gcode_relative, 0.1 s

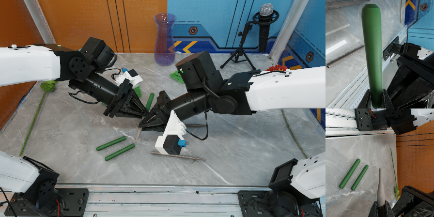R 140 50 160, -11 87 -49, 10 50 86, 9. L 181 57 160, -17 -82 -55, -13 -53 84, 13. Camera -157 -1 541, 68 1 -73, 1 -100 0

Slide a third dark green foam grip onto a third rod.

T1 G91 G1 X0.8 Y-0.5 Z-1.0 A-0.3 B-0.1 C-0.4 S0.0
T2 G91 G1 X-0.9 Y0.1 Z0.0 A-0.2 B0.0 C-0.2 S29.8
